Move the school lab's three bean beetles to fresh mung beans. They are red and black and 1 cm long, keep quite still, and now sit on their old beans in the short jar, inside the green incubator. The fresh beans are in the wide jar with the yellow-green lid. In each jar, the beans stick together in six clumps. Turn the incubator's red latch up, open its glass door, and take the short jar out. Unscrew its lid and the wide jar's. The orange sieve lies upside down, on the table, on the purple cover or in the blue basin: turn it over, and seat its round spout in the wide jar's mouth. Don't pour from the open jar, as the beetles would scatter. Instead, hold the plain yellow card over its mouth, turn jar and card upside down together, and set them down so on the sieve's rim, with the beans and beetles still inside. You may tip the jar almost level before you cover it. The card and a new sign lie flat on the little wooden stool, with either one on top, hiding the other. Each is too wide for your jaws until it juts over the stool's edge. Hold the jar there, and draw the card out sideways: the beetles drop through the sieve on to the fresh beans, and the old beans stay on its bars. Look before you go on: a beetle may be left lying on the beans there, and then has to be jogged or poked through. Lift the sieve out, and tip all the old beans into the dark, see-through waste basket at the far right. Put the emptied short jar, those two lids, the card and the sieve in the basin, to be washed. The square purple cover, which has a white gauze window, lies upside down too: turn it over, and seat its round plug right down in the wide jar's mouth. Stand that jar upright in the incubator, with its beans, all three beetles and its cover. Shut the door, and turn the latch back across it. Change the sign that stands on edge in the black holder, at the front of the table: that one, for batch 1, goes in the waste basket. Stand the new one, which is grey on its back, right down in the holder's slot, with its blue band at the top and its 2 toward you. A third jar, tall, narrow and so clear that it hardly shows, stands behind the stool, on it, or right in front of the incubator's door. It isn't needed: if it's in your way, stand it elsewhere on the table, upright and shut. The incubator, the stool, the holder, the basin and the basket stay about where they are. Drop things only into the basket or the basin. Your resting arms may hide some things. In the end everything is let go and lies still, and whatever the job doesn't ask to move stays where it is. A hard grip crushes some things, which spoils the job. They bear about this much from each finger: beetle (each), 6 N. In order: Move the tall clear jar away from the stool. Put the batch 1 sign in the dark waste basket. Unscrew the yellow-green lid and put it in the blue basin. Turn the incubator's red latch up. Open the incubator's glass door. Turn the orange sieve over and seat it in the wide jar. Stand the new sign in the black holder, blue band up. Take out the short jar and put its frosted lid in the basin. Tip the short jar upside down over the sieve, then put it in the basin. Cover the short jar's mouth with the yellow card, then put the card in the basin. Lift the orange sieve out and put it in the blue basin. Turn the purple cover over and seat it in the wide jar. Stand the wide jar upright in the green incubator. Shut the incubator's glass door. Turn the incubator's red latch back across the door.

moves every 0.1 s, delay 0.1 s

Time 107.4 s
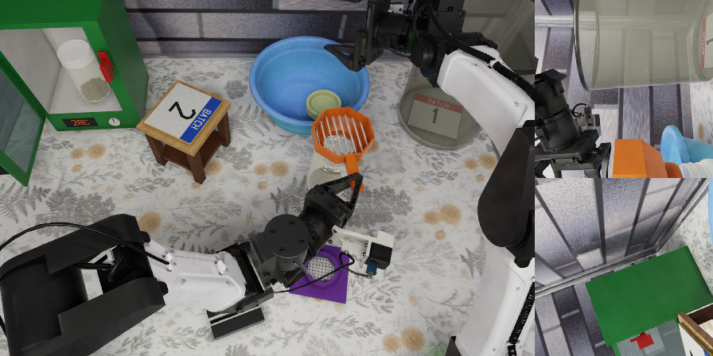C561 R528613397421527555507593464086 L538632326568497573503600502015

L500518499498500503490
L499519499498500503490
L499519500498500503490
L499519500498500503490
L499519500498500504490
L499519500498500504490
L499519500498500504490
L499518500498500503490
L499514499499500503490
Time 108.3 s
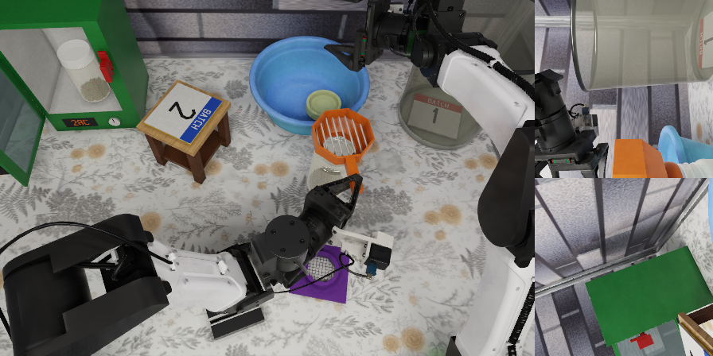C561 R528613397421527555507593464086 L539633326568497573503600502015

L499512499498500503490
L499512499498500503490
L499511500498500503490
L499511500498500503490
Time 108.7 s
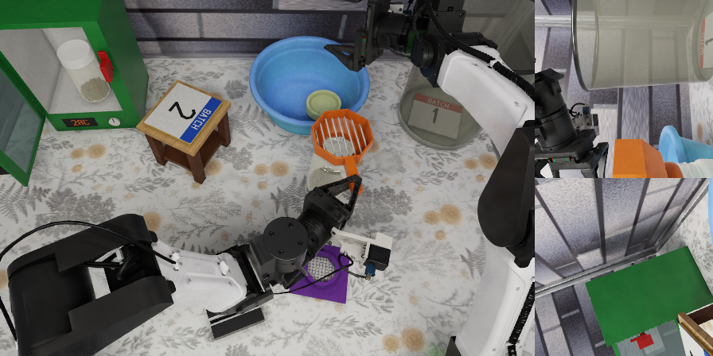C561 R528613397421527555507593464086 L538634326568496573503600502015

L500511500498500503490
L500511500498500503490
L500510500498500503490
L500510500498500504490
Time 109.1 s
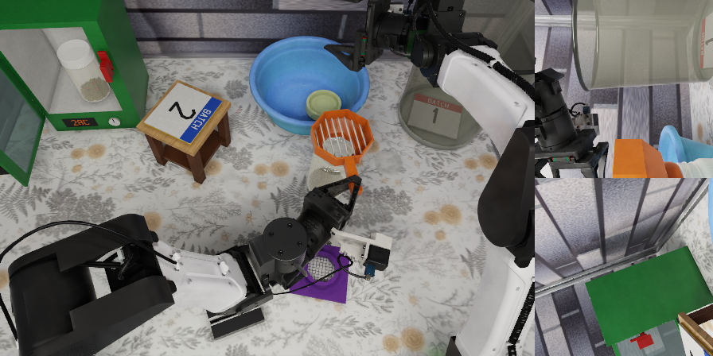C561 R528613397421527555507593464086 L538634326568496573504600502015

L500510500498500504490
L500510500498500503490
L500509500498500503490
L500509500498500503490
L500509500498500503490
L500508500498500503490
L500508500498500503490
L499502500
L498495499
L497491498
L497487498499500502490
L498479499
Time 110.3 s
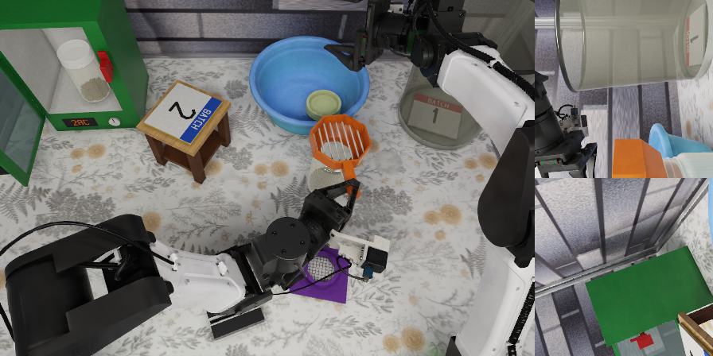C561 R528613397421527555507593464087 L538637325568501573498600500015

L498482500502500496490
L499482500502500496490
L499482500502500495490
L499482499502500495490
L499482499502500495490
L499482499502500496490
L499482500502500495490
L499482500502500496490
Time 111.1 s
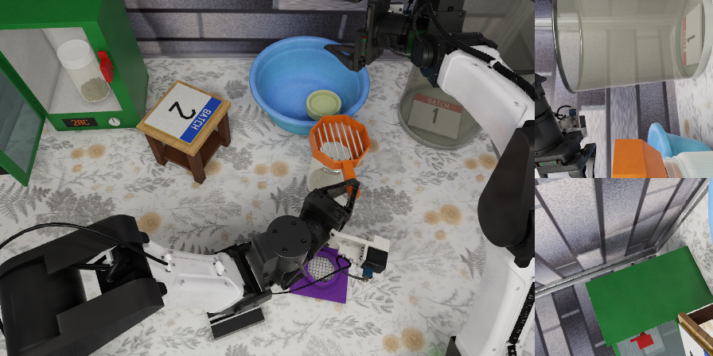C561 R528613397421527555507593464087 L538636325568503573497600499015

L499484500502500496490
L499484500502500496490
L500485500503500496490
L500485500503500496490
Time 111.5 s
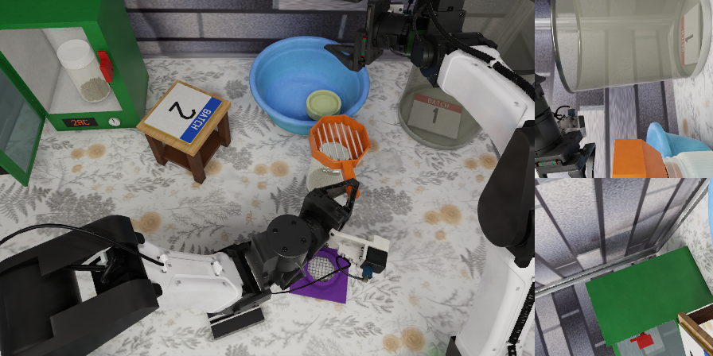C561 R528613397421527555507593464087 L538636325568504573496600498015

L500486500503500496490
L500486500503500496490
L500486500503500496490
L501486500503500496490
L501487500503500496490
L501487500503500496490
L500487500503500496490
L500488501502500496490
L500490501502500497490
L501493500
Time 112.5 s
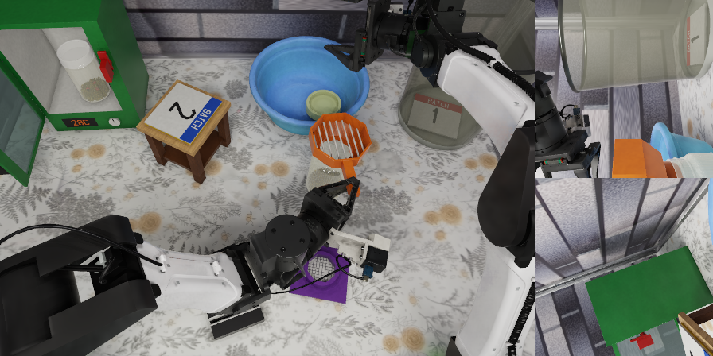C561 R528613397421527555507593464087 L537634325568502573498600499015

L501496500
L501498500
hold
hold
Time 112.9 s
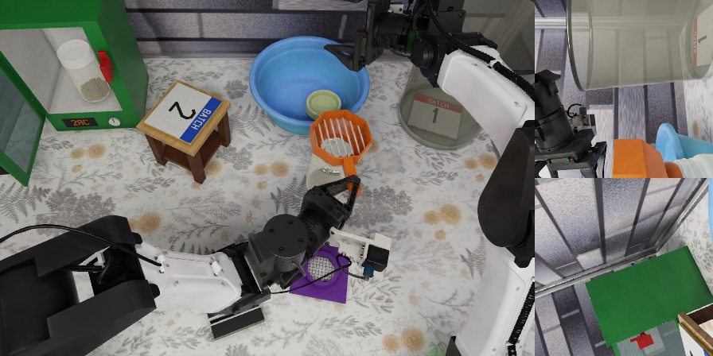C561 R528613397421527555507593464087 L537633325568500573500600500015

hold
L500500500
L499500500501500499490
L500505501
L500510500500500500490
L500516500
L500521501498500503490
L500525501498500504490
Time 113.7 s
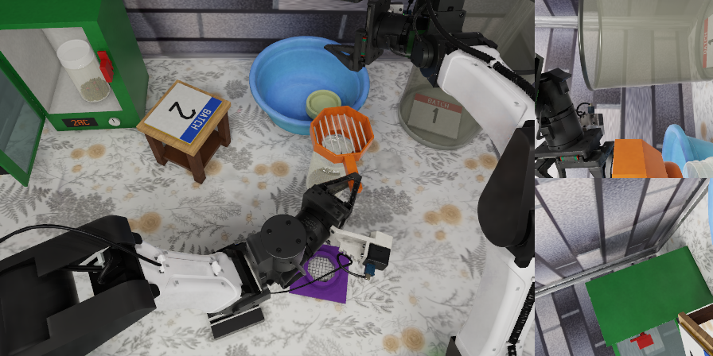C561 R528613397421527555507593464087 L537631325568496573503600502015

L501530501498500505490
L501531501498500505490
L500528500497500505490
L500522500497500504490
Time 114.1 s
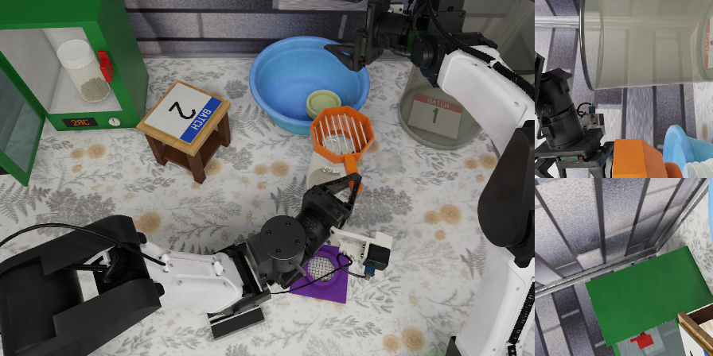C561 R528613397421527555507593464087 L538632325568496573503600503015

L499519500498500504490
L499519500498500504490
L499519500498500504490
L499520500498500504490
L499520500498500504490
L500519500498500504490
L500517500498500503490
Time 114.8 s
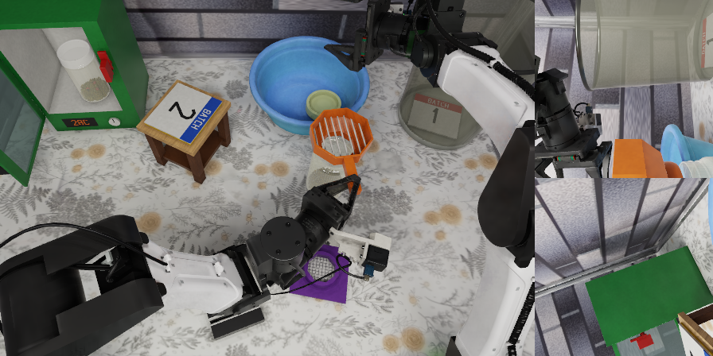C561 R528613397421527555507593464087 L537633325568497573502600502015

L500512500
L500506500
hold
hold
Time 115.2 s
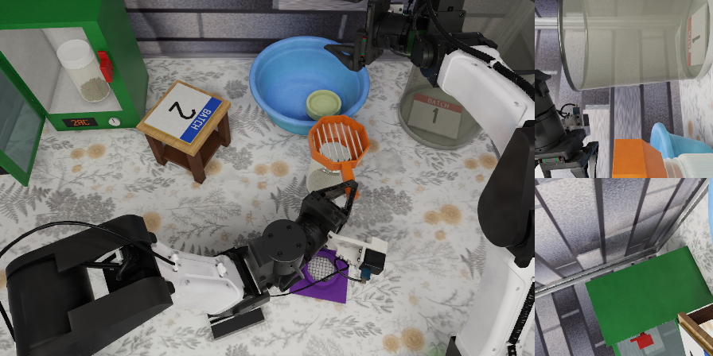C561 R528613397421527555507593464087 L537637325568500573500600501015

hold
L500499500500500500537
L500499501500500499537
L498495499500500499528
L496492497500499498500
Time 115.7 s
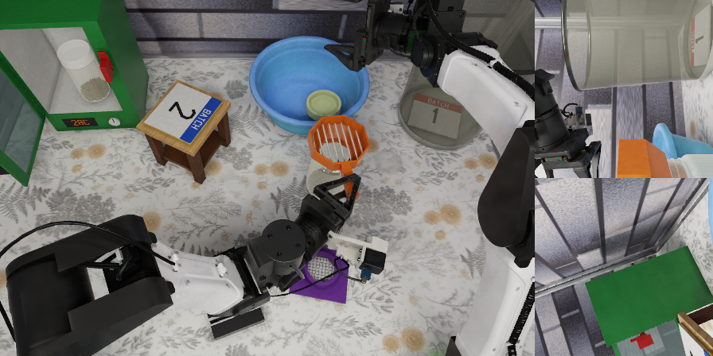C561 R528613397421527555507593464087 L537636325568498573501600501049

L489494489
L481495482498499498500
L473494482494499495500
L471487484491499490500
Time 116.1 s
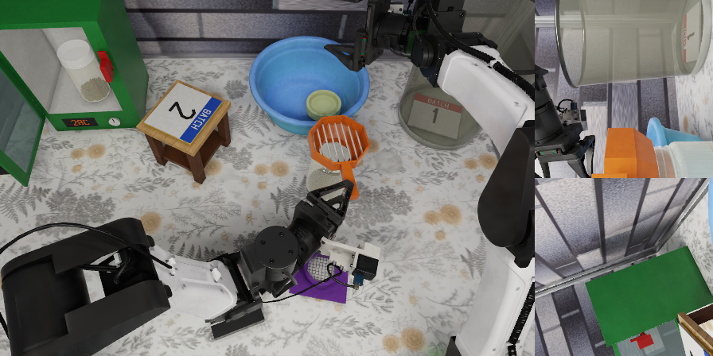C561 R528613397421527555507593464087 L534639322568501573499600500050

L472485498486499485500
L474489509482499484500
L476492516480499482500
L475495519478499482500
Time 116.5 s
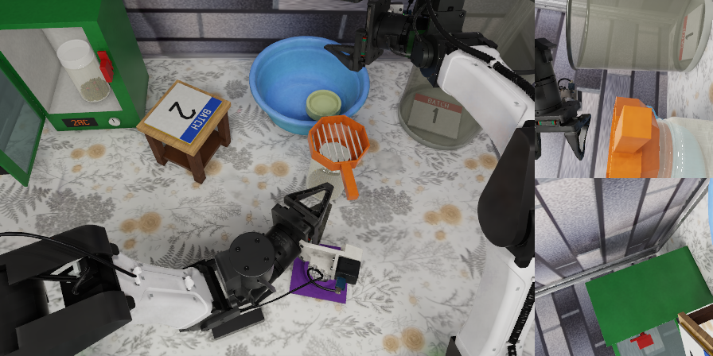C561 R528613397421527555507593464087 L526636322567501574512599488050

L476497515477499482500
L476497513477500482500
L476497512477500482500
L475499512477499482500
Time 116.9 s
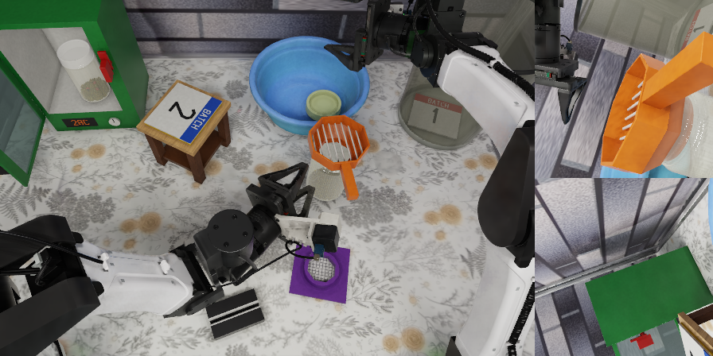C561 R528613397421527555507593464087 L517634328565503576531591471050

L476500510477499482500
L476501508477499481500
L475501507477499481500
L474501507477499481500
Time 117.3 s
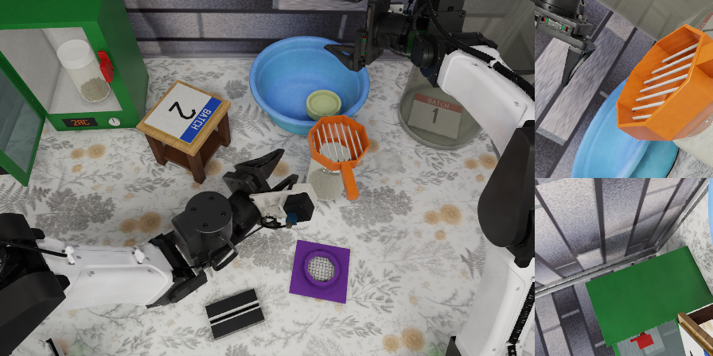C561 R528613397421527555507593464087 L509633334563505578548576456050

L474501506478498481500
L475502505478498481500
L476504504478498481500
L475504503478498481500
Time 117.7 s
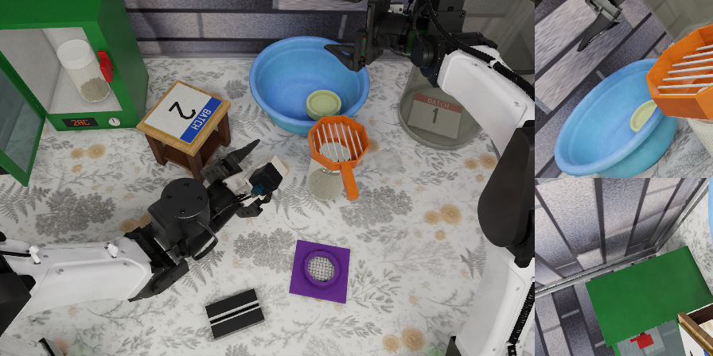C561 R528613397421527555507593464087 L501632337561508579563555446050

L475504502478498480500
L475503501478498480500
L475504500478497480500
L475504500478497480500
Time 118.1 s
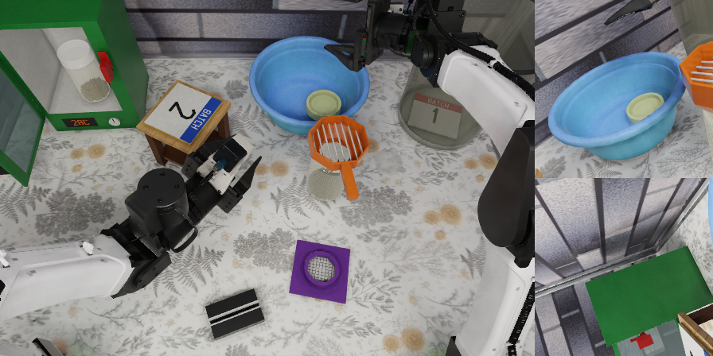C561 R528613397421527555507593464087 L493631340559510580575531442050

L476506498478497480500
L476507498478497480500
L476507497478497480500
L477507496479497480500
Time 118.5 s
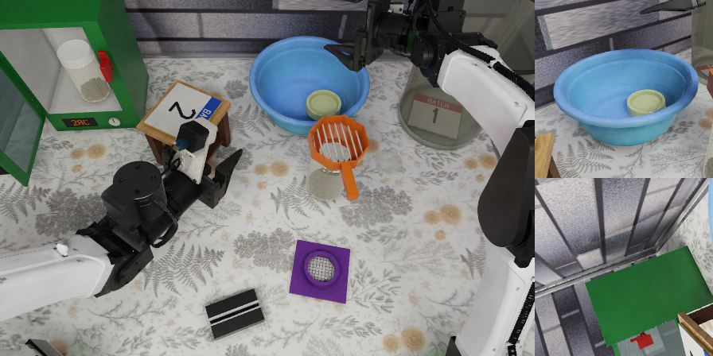C561 R528613397421527555507593464087 L484631342556513582582504443050

L477507495479496480500
L478508494479496480500
L477508494479496479500
L477508493479496479500
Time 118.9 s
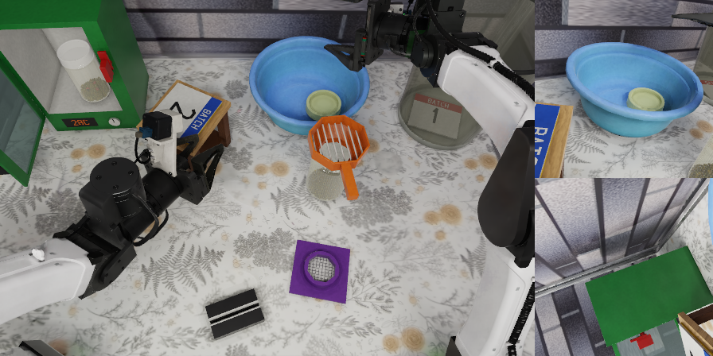C561 R528613397421527555507593464087 L477631343554515583583477449050

L478509492479496479500
L479509491480496479500
L480509491480495479500
L480510491480495479500
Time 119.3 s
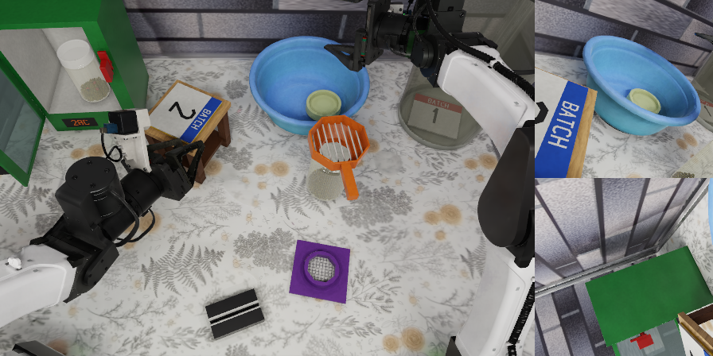C561 R528613397421527555507593464087 L469632342552517584578452461050

L480510490480495479500
L480510490480495478500
L481511489480495478500
L482510488481495478500
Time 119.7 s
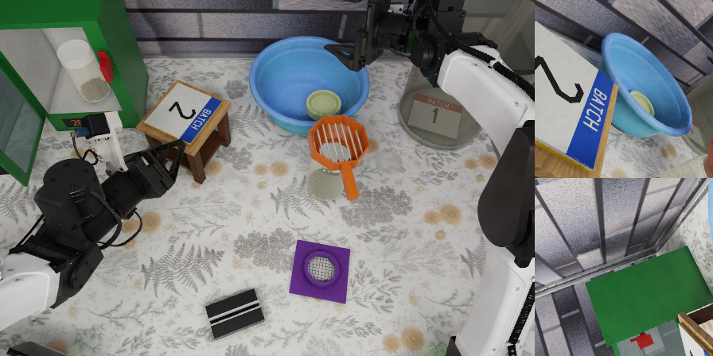C561 R528613397421527555507593464087 L462632341550519584568431475050

L483511487481495478500
L483511487481495478500
L484511487481495478500
L484512487481494478500
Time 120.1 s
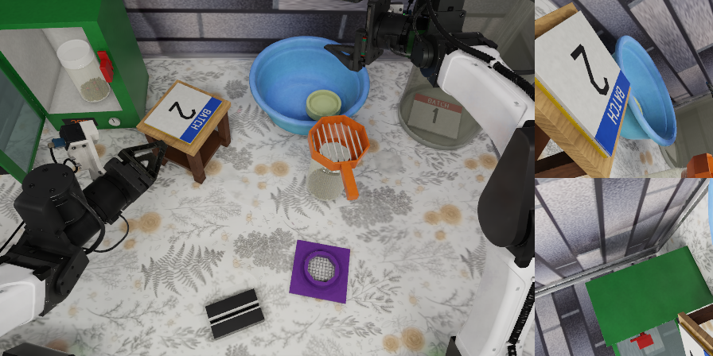C561 R528613397421527555507593464087 L455633340548521585552415491050

L485512486481494478500
L485512486481494477500
L485511487482494477500
L486511488483494478500
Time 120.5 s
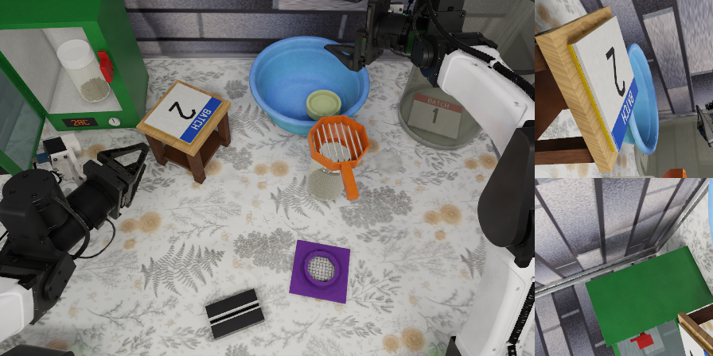C561 R528613397421527555507593464087 L449634338546522586532406507050

L491508495488495482500
L496504501492496487500
L499502505495497490500
L499500506497498493500
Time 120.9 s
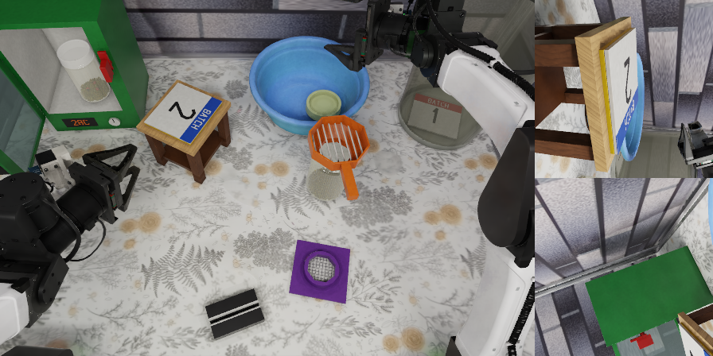C561 R528613397421527555507593464087 L446635337545523586515403519050

L500499505499499496500
L502499505500500499500
L504500505
L505501505
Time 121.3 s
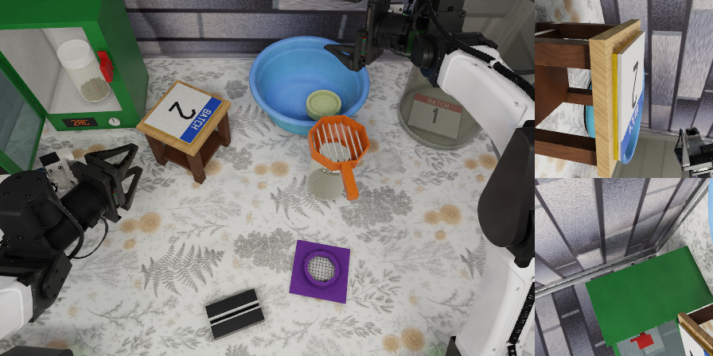C561 R528613397421527555507593464087 L446637338545524586510403522050

L504499505500500501500
L503496504
L501495503
L500494503
